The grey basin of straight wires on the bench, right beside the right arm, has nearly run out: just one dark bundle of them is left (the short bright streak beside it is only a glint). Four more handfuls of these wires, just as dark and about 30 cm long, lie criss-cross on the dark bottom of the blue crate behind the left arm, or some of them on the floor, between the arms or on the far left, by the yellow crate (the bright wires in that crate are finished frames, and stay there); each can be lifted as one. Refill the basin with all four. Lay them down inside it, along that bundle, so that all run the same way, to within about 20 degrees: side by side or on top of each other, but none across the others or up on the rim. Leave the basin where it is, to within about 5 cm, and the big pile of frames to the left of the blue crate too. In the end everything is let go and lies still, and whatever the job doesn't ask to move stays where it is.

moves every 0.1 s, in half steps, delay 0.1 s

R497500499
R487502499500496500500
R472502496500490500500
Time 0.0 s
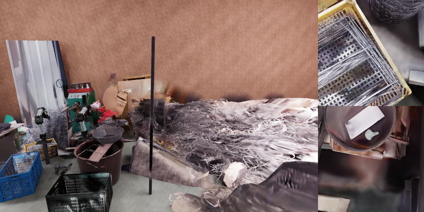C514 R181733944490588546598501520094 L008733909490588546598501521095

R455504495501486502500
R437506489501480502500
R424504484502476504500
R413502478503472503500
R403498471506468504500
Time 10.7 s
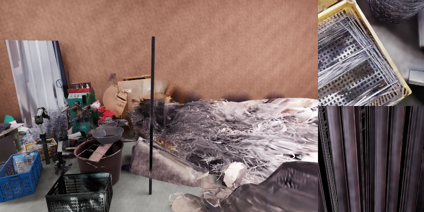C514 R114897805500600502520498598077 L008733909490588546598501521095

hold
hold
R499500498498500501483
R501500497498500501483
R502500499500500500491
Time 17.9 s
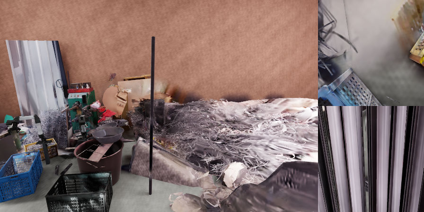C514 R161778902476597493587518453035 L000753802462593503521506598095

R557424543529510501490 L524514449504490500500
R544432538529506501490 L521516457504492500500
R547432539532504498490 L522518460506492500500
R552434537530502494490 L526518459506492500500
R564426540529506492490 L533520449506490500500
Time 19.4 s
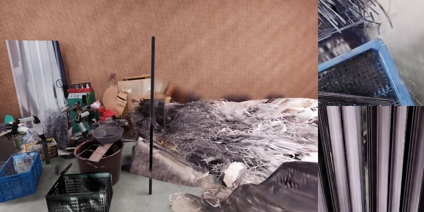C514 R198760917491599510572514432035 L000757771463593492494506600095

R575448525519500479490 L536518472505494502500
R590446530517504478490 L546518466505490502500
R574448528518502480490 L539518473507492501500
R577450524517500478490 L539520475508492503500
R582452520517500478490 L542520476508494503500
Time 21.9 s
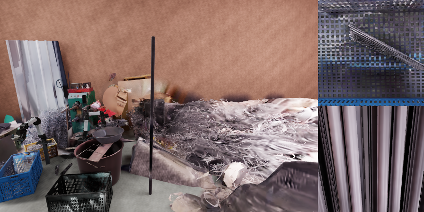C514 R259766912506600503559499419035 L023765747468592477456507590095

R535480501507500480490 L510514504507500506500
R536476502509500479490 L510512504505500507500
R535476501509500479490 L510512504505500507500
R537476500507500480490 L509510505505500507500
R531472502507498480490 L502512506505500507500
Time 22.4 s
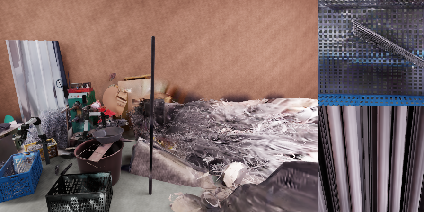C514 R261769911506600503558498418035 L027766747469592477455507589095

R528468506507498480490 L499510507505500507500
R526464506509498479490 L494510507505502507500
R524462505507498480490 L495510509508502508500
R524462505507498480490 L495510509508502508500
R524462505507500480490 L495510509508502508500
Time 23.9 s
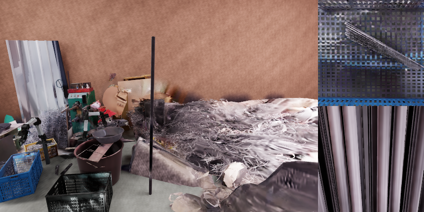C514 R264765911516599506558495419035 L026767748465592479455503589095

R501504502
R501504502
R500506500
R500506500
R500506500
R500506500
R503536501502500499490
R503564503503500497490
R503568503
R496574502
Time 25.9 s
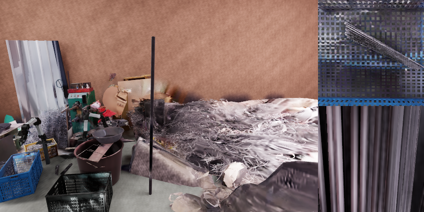C514 R268779914523597510559495419049 L026767748465592480455503589095

R468492485493500514540
R469442489494500511540
R456398499497494508527
R443382493495490504506
R403394497495480509500
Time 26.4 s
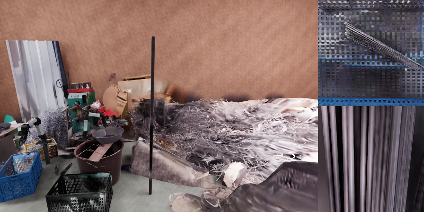C514 R266768913523597511559494420094 L026767748465592480455503589095

R381408500494470511500
R364428500493462514500
R361436495492458512500
R381454491494462511500
R408470488494470511500
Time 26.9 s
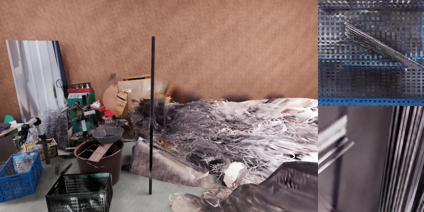C514 R246750914523596514574492433094 L026767748465592480455503589095

R433484489494478511500
R446494494495482513500
R454496499496482510500
R459494500498484510500
R461494499499486509500
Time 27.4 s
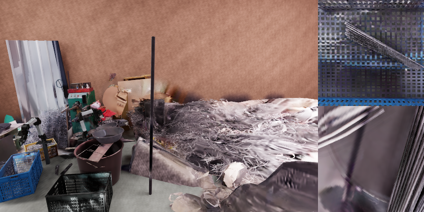C514 R239747912521597514580491440094 L026767748465592479455503589095

R461494499499488509500
R461494501499488509500
R463496500498488510500
R468500502498490510500
R475502502498492510500
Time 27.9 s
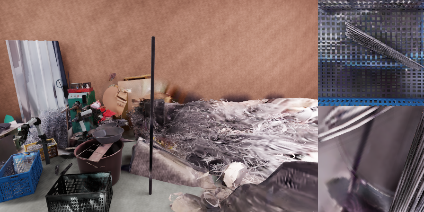C514 R235746912521597515582491443094 L026767748465592479455503589095

R479502502498492510500
R481502501498494510500
R481502501499494509500
R482502503499494509500
R484502504499494509500
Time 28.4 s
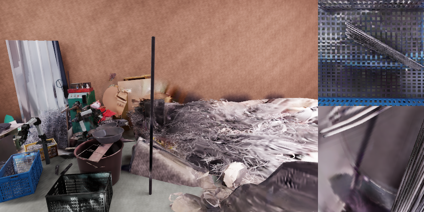C514 R234746912519597515583492444094 L026767748465592479455503589095

R488500503500496506500
R494502502
R499504503
R501504502
R503504501
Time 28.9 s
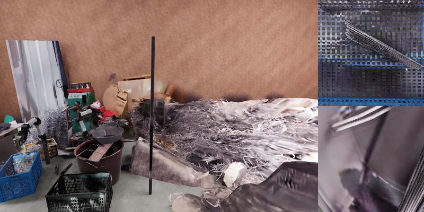C514 R232746912516597516584495446094 L026767748465592479455503589095

hold
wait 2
R474508504497488497500
R445514508496478495500
R425520507496470495500
R421522498497468493500
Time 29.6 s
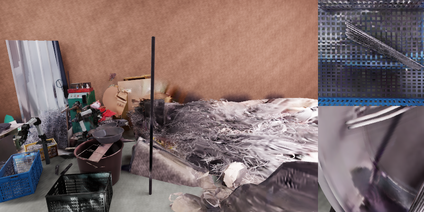C514 R225748915514598517590495456094 L026767748465592479455503589095

R424524495496470491500
R432528493494472492500
R436534492496470491500
R438538491496472491500
R446538490497476493500
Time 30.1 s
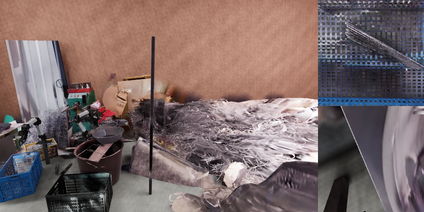C514 R208753914512598518598492481094 L026767748465592479455503589095

R446540490499474492482
R448546489499474492482
R452544489500476494490
R453544491500476494500
R451548492501476493500
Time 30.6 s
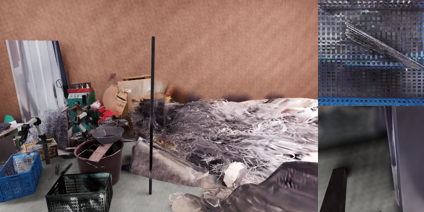C514 R195761912509598518599490506077 L026767748465592479455503589095

R456548492500478494500
R455552491500478496500
R456552492502478495500
R458552494502478495500
R456552492501478497500
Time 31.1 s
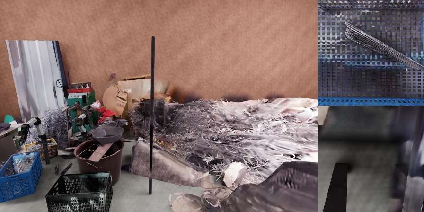C514 R183771909506598517594489532077 L026767748465592479455503589095

R453552496501478497500
R455550495501480497500
R451552492501478497500
R449554491501478497500
R450550490501480497500
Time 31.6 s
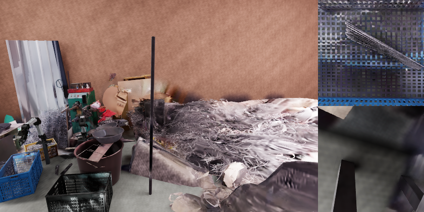C514 R171780905502599515584490553077 L027767748466592479455503589095

R447548487501480497500
R444550484500478496500
R447548483499480498500
R448546478499480498500
R446544475499478498500
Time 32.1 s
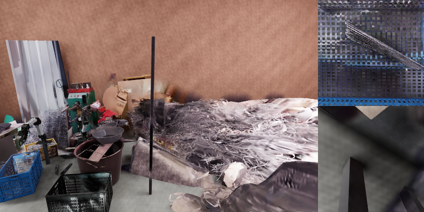C514 R160789900502599511570491571077 L027767748466592479455503589095

R448540474500478500500
R448542468499478498500
R447542461498476496500
R452538462499478498500
R453538459497476499500
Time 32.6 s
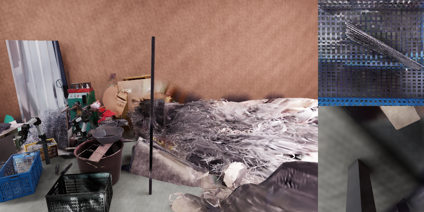C514 R148796892503600508550491586077 L027767748466592479455503589095

R453538455497476499500
R459536459497476497500
R457536453497474497500
R453534450500472500500
R455528454501474502500
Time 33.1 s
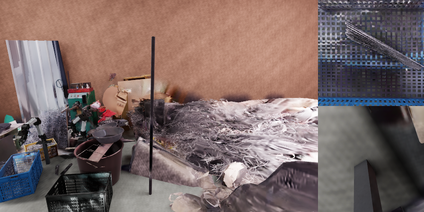C514 R140803882506600506529492595077 L027767748466592479455503589095

R451526451499474503500
R449526450499472503500
R457524453499474503500
R459526448499472503500
R461528443499468503500
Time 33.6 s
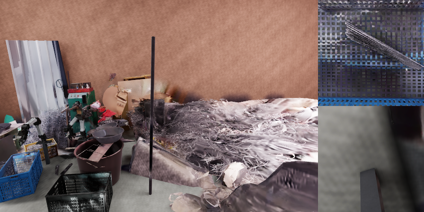C514 R132809871506600505509494599077 L027767748466592479455503589095

R465526447498470501500
R466530445498468501500
R468532440498464501500
R474528448498468501500
R477532445498466501500
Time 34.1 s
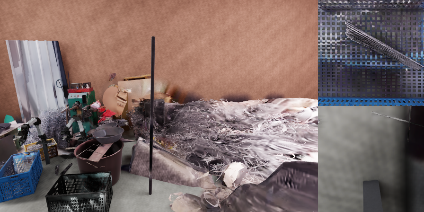C514 R127816858506600505484496599077 L027767748466592479455503589095

R477534440498464501500
R480530448498468501500
R483534444498464501500
R486536441498462501500
R489532448500466500500
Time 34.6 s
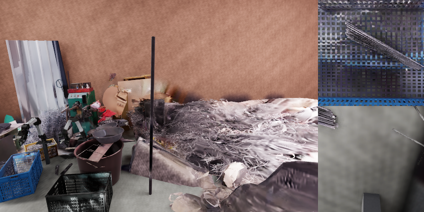C514 R124822847506600505462498593077 L027767748466592479455503589095

R491538443500464500500
R493540442498462501500
R495536452498468501500
R499538446498464501500
R500540444498462501500
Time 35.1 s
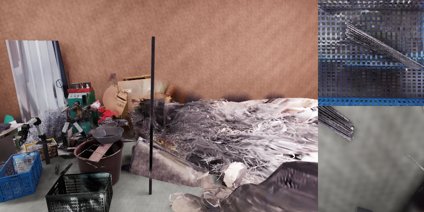C514 R123829836505600505441499581077 L027767748466592479455503589095

R499536451498466501500
R505542448498464501500
R506546446498460501500
R505540455500466500500
R510546450500462500500
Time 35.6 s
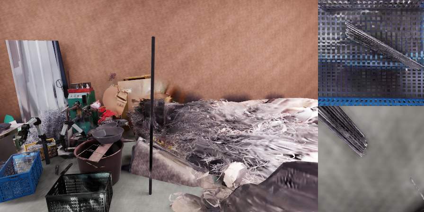C514 R124838823504600504423500564077 L027767748466592479455503589095

R512548450498460501500
R510542461498468501500
R517548458500464500500
R516552454498460501500
R514546460498466501500
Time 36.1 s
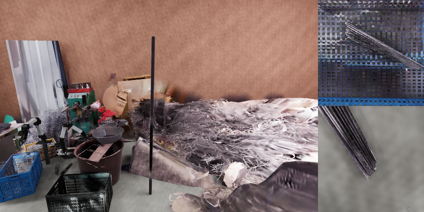C514 R126846814503600504410501544077 L027767748466592479455503589095

R518554460498462501500
R521558461500462500500
R518554466500466500500
R522562469500466500500
R523568471498466501500
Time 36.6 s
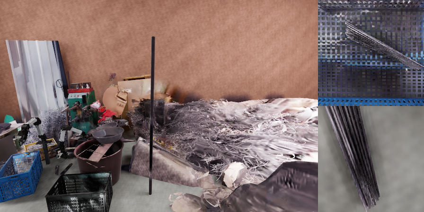C514 R129856805502600503403501522077 L027767748466592479455503589095

R523576473498464501500
R523586482500470500500
R518588490498478501500
R514590496498484501500
R509572501498488501500
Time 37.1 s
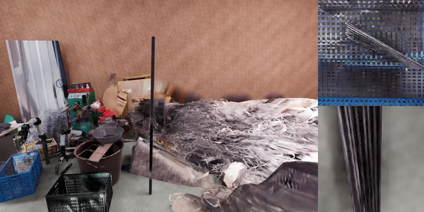C514 R133872801501600502400501505077 L027767748466592479455503589095

R507562501500492500500
R504552500
R503550501
R508548508
R512542512
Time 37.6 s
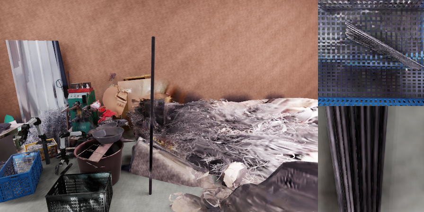C514 R132882799500600501400500502077 L027767748466592479455503589095

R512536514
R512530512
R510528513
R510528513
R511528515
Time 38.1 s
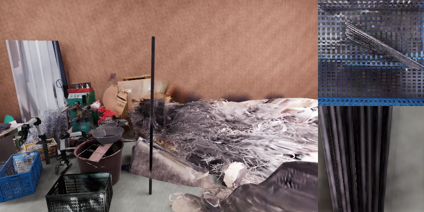C514 R133886799500600501400500502077 L027767748466592479455503589095

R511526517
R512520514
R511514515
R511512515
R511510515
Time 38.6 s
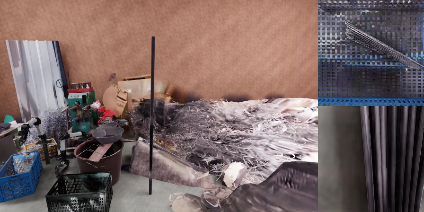C514 R133888799500600501400500502077 L027767748466592479455503589095

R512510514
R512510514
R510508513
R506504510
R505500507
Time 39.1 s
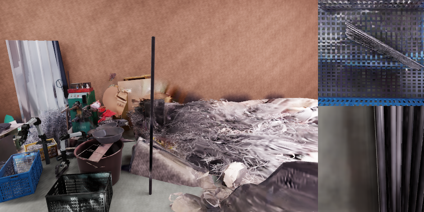C514 R134889801501600502400501502077 L027767748466592479455503589095

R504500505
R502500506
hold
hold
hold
